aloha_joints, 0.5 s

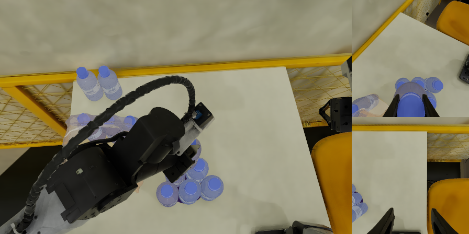R joints -13 77 97 -84 -6 -11, 273 -353 307, 46 0 -89, 0 -100 0, 51. L joints -56 86 93 -53 1 1, 226 -27 307, 39 -59 -71, -84 -55 0, 31. Camera 68 14 821, 39 -3 -92, -7 -100 0
[-0.977, 1.495, 1.629, -0.925, 0.010, 0.010, 0.33, -0.218, 1.337, 1.698, -1.461, -0.101, -0.198, 0.55]

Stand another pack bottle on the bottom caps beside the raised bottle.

[-0.979, 1.492, 1.646, -0.945, 0.006, 0.007, 0.56, -0.218, 1.337, 1.698, -1.461, -0.101, -0.198, 0.56]
